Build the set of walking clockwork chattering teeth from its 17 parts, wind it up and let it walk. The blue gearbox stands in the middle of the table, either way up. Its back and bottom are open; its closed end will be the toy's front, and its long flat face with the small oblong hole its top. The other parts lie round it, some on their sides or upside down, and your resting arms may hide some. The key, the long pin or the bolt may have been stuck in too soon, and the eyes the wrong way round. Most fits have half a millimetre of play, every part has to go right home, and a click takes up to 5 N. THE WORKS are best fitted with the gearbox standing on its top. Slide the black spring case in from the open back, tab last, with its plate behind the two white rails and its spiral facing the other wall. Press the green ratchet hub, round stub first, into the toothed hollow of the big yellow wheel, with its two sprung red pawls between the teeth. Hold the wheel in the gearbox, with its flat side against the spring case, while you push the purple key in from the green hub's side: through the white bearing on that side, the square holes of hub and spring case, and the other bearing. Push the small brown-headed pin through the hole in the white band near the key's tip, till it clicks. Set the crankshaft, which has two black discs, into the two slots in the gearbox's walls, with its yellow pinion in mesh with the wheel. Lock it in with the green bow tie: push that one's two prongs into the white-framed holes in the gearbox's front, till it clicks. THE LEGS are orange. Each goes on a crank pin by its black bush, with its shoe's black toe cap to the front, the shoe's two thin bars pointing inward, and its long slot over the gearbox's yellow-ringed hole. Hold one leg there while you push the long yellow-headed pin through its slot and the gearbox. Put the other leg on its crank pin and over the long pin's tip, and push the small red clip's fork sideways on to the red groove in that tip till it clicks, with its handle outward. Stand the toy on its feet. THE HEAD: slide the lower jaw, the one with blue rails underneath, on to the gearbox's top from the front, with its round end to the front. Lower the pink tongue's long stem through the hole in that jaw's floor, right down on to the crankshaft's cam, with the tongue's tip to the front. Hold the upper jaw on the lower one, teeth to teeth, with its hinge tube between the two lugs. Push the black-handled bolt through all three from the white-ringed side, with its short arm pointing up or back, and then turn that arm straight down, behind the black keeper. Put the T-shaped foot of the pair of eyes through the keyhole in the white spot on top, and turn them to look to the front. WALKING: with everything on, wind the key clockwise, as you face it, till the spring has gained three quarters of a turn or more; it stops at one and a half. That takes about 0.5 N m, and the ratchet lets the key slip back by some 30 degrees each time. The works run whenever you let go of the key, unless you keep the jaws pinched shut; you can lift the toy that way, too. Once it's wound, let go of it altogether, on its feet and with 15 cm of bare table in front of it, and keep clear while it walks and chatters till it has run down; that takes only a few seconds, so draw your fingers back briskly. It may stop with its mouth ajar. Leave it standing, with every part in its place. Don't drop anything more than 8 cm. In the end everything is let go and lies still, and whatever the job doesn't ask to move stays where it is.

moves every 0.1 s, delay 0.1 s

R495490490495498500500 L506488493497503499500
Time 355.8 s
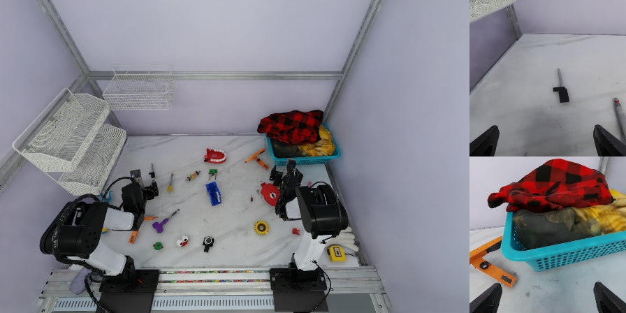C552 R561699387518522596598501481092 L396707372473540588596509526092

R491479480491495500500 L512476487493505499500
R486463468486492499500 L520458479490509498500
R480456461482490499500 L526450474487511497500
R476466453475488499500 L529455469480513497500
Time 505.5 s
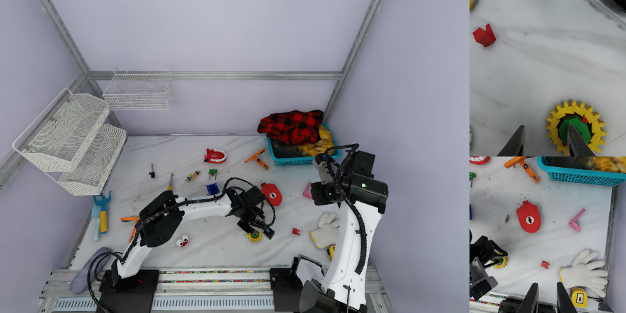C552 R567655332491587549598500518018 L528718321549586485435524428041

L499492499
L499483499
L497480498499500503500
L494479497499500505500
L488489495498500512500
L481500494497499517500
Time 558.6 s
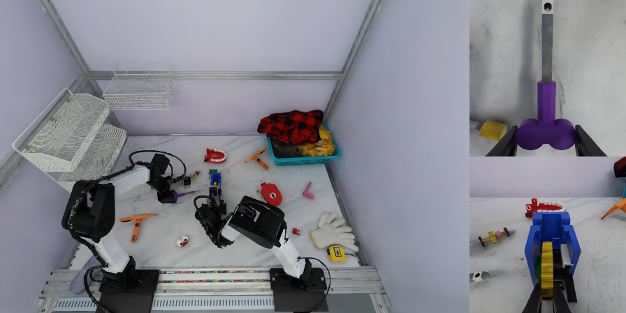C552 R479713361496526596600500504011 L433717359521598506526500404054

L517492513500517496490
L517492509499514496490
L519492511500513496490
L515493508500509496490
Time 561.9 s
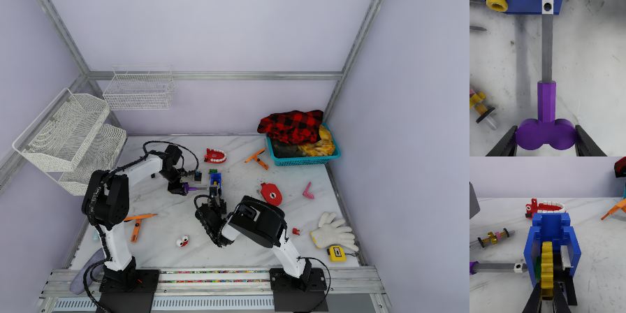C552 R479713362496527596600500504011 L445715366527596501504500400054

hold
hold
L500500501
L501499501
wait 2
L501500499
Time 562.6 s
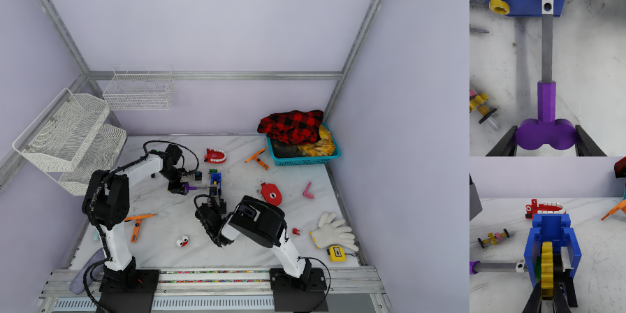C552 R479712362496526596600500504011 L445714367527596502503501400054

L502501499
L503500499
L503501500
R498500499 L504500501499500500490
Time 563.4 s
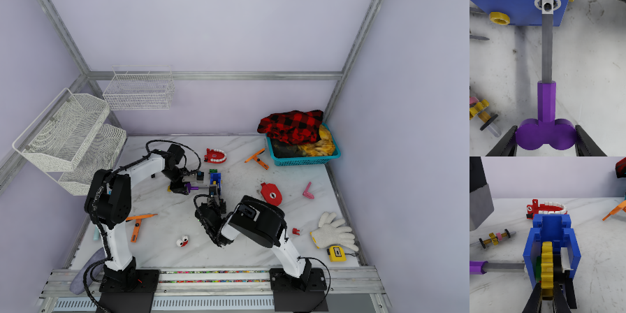C552 R478712362496527596600500505011 L447714367527596501503500400054

L501499499
hold
hold
hold
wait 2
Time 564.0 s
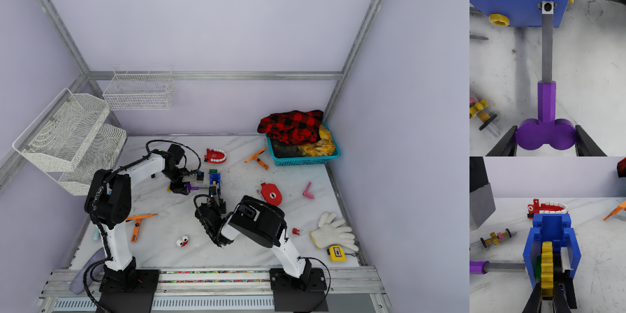C552 R478712362495527596600500505011 L447714367527596501503500400054

hold
hold
hold
hold
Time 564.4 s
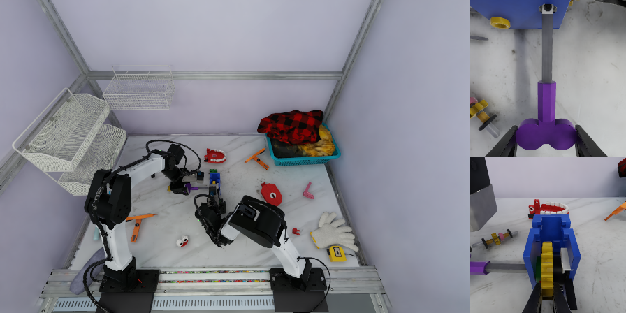C552 R478712362494526596600501506011 L447714366527596501503500400054

hold
L504500500
L507500500
L507500500
L509500500
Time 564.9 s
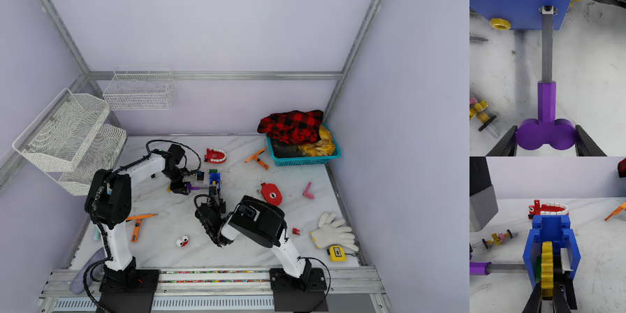C552 R478712362494526596600501506011 L448714366527596500503499400054

L510500500
L510500501
L510500501
L511500500
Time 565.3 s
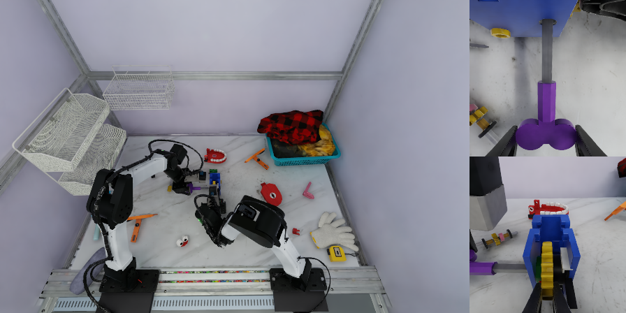C552 R478712362494526596600501506011 L450714366528596500504499400054

L509500500
L510500500
L510500500
L509500500
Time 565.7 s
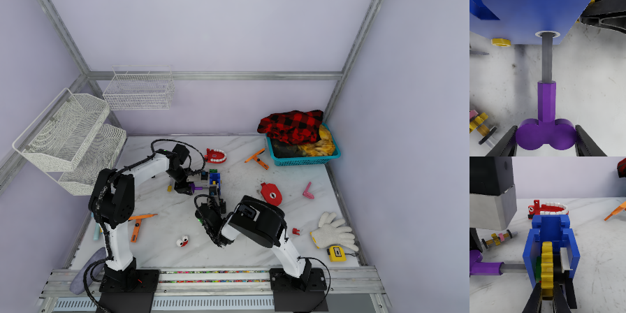C552 R478712362494526596600501506011 L452714366528596500504499400054

L510500500
L510500500
L509500500
L509500500
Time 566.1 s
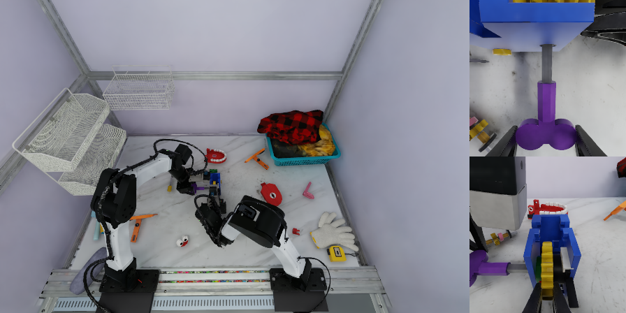C552 R478712362495526596600501505011 L455715366528596500504498400054

L510500500
L509500500
L510500500
L510500500
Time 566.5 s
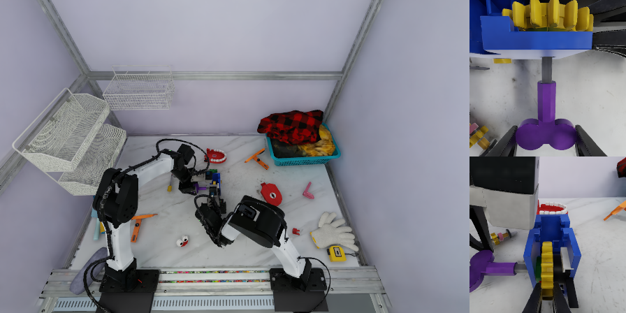C552 R478712362495526596600501505011 L457715366528596500504498400054

L509500500
L510500500
L510500500502501501490
L509500500
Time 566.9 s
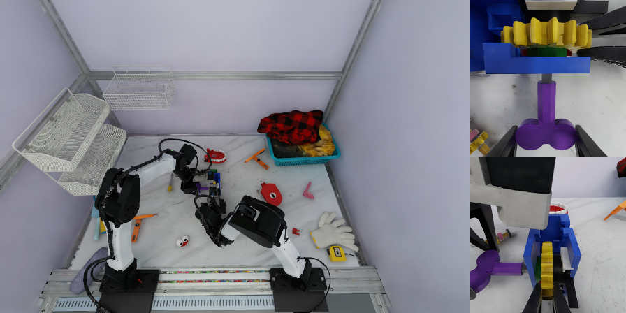C552 R478712362495526596600501505011 L459715366528596500504498400054

L506500500
L504500501
L503500501
L503500501
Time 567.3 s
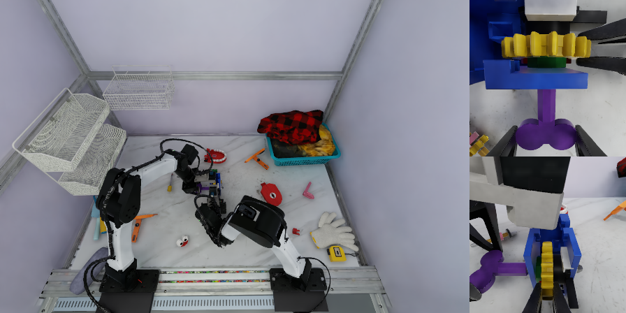C552 R478712362495526596600501505011 L460715366528596500505499400054

L503500501
L503500501
L502500500
hold
hold
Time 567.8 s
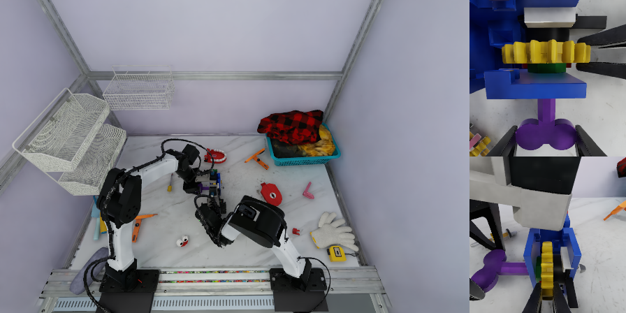C552 R478712362495526596600501505011 L461714367527596501504500400054

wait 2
R494499499500498501491 L505499500500500499490
R489498498499496503491 L510497500501500497490
R484497497499494504491 L515495500501500496490
R480496496499492505491 L518494500501501494490
R479495496499492505491 L518494500501501494490
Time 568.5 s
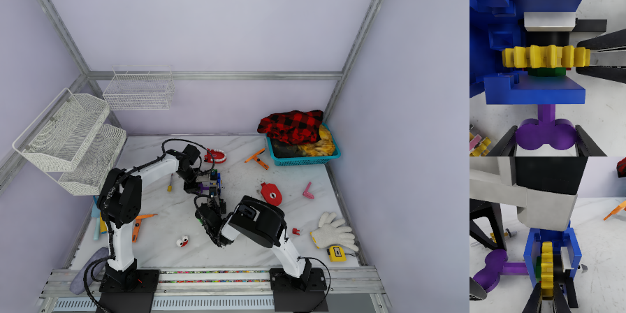C552 R478712362495526596600500505011 L462714366527596501504500400054

R480495496499492505491 L518494499501500494490
R480495496499492505491 L518493498501500494490
R480495496499492505491 L518494499505501495490
R479495496499492505491 L517494500509503495490
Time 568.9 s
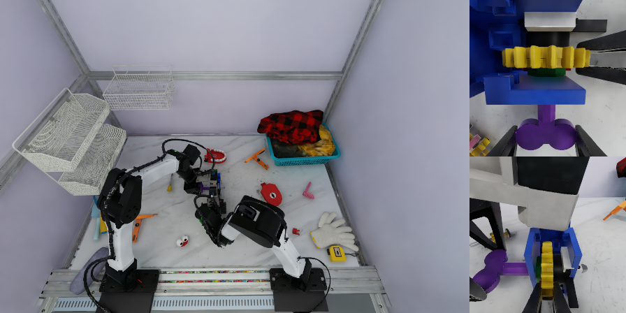C552 R478712362495527596600500505011 L462714366527596501505500400054

R479495496499492505491 L517495502505503494490
R479495496499492505491 L517495503500504493490
R479495496499492505491 L517495502494502492490
R479495496499492505491 L517494500491501492490
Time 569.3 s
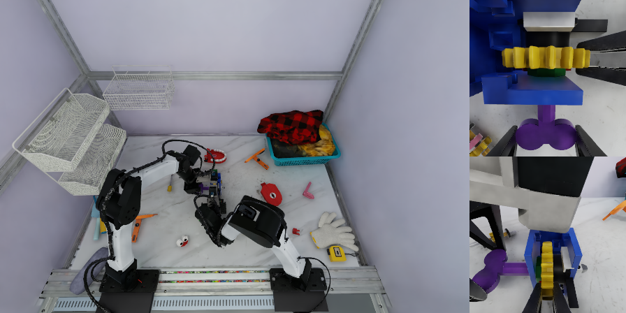C552 R478712362496526596600500505011 L462714366526596502505501400054

R479496496499492506491 L517494499497500492490
R479496496499492506491 L517495498504500493490
R479496496499492506491 L517495499509501493490
R479496496499492505491 L517496500513503494490
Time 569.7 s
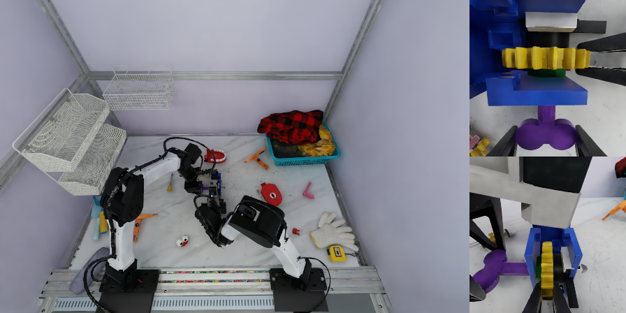C552 R478712362496527596600500504011 L462714366526597499505498400054

R480496496499492505491 L517495501507503494490
R480495496499492506491 L517494501500502493490
R480495496499492506491 L517494500498502493490
R480496496499492506491 L517494500498502493490
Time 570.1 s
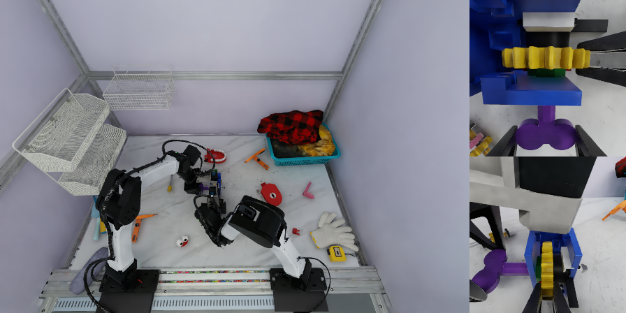C552 R478712362496527596600500504011 L462714366526597504505502400054

R480496496499492505491 L517495500499502492490
R480496496499492505491 L517495500500502492490
R480496496499492505491 L517495500500502492490
R480496496499492505491 L517495500500502492490
R480496496499492505491 L517495500500502492490
R480496496499492505491 L517495500500502492490
R484496497500493504491 L513496500499501493490
R488497498500495503491 L510497500499501494490
R490498498500496503491 L508498500499500495490
R493498499500497502491 L506499500499500496490
R496499500500498501491 L503500499499500497490
R499499500500499500491 L501500499498499498490
R501500500 L499501499
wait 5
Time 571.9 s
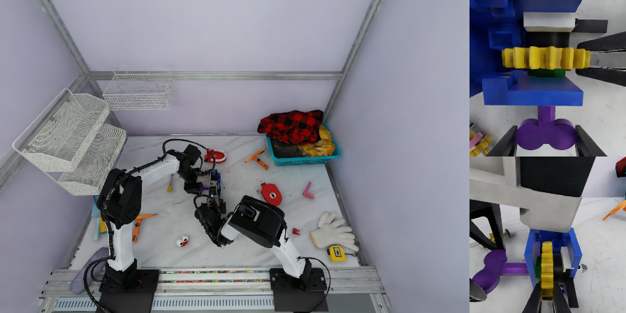C552 R478712362495527596600500505011 L462714366525597502505501400054

hold
R502500501
R502500501 L502500500
R502500501
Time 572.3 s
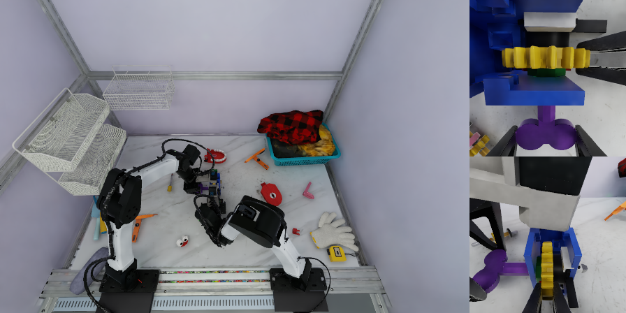C552 R478712362494527596600500506011 L461714366526597501506500400054

R502500500
R502500501500502500514
R502500501500502500509
R502500501500502500506
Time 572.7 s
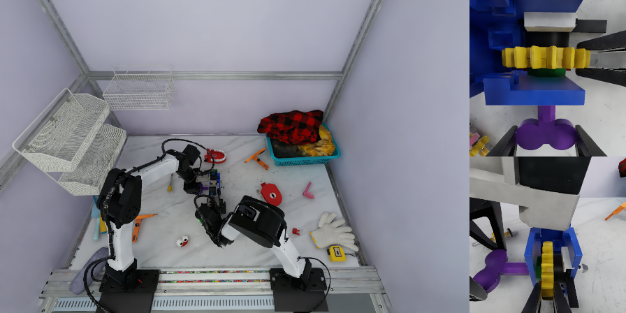C552 R477713362493527596600501507016 L461714366527596501506499400054

R504499501
R503499501
R503499501
R503499501
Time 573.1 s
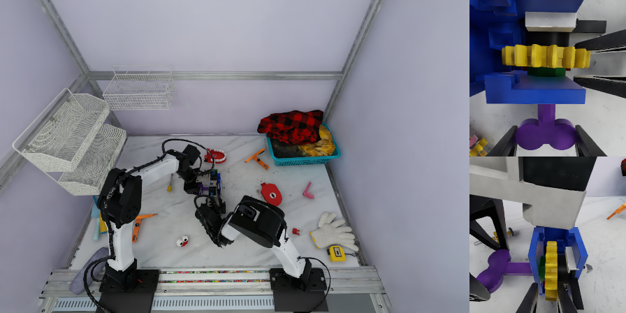C552 R477713362493527596600501507019 L462714366528596500506499400054

R503499501
R502499501
R502499501
R502499500
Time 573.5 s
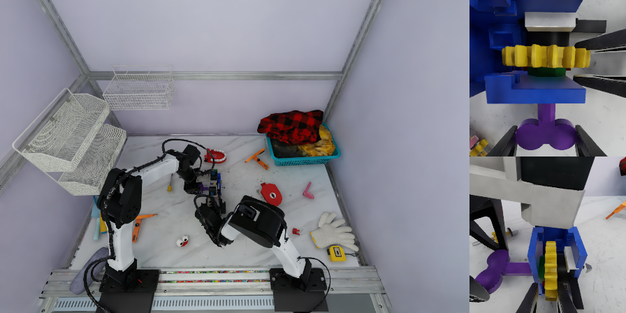C552 R478713362494527596600501506018 L462714366528596501505499400054

hold
hold
hold
hold
